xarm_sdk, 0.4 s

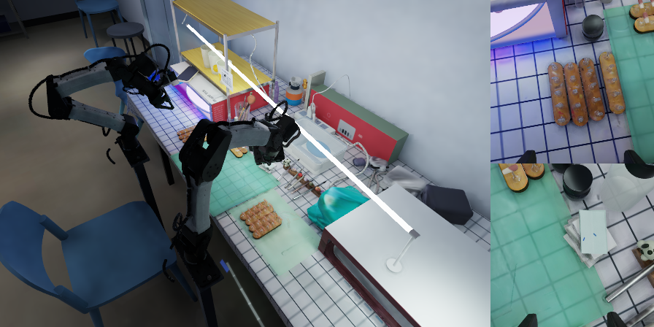R 377 -156 130, 24 49 -83, 91 -41 3, 45. L 196 281 193, 61 -10 -79, -18 -98 -1, 56. Camera -133 -806 907, 39 60 -70, 84 -55 -1
right.set_servo_cartesian([376.7, -155.6, 129.9, 178.1, -33.4, 67.0])
right.set_gripper_position(410)
left.set_servo_cartesian([196.5, 281.3, 192.7, -179.6, -38.0, -10.3])
left.set_gripper_position(503)

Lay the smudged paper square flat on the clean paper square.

right.set_servo_cartesian([364.8, -153.5, 123.7, 181.0, -33.2, 67.1])
right.set_gripper_position(400)
left.set_servo_cartesian([196.3, 281.4, 192.7, -179.7, -37.9, -10.3])
left.set_gripper_position(502)
